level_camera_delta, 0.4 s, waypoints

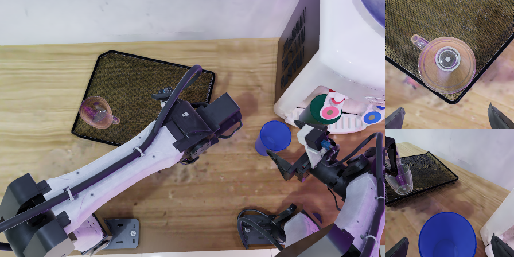R 213 680 174, -64 33 69, 72 -6 69, 91. L -26 688 173, -11 96 24, 92 1 40, 91. Camera 808, 0 96 28, 100 0 0

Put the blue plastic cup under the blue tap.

R484562511505501515501 L500500500500500500501
